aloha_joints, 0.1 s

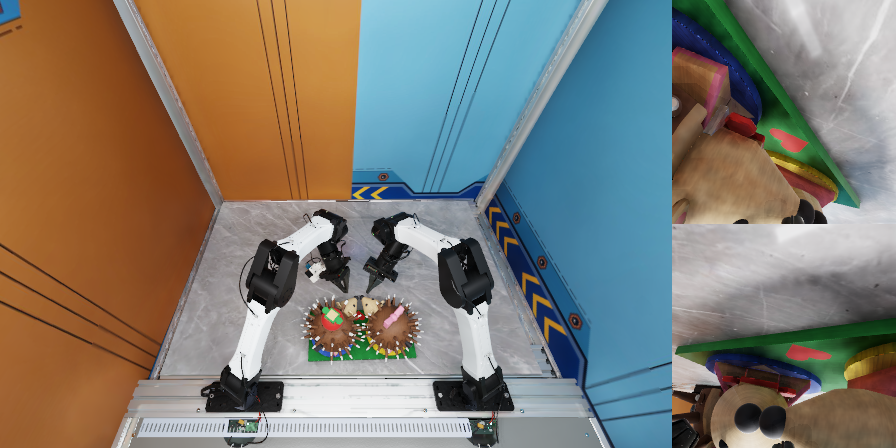R joints 27 126 100 -80 -39 49, 279 -44 86, -47 46 -75, -52 -83 -18, 0. L joints -30 132 110 -87 34 -92, 279 32 86, -51 -35 -79, 83 -44 -34, 0. Camera -124 56 884, 65 0 -76, 0 -100 -1
[-0.527, 2.308, 1.926, -1.513, 0.587, -1.613, 0.00, 0.464, 2.204, 1.748, -1.389, -0.674, 0.860, 0.00]

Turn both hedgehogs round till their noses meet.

[-0.494, 2.332, 1.993, -1.547, 0.542, -1.568, 0.00, 0.413, 2.229, 1.811, -1.411, -0.614, 0.819, 0.00]
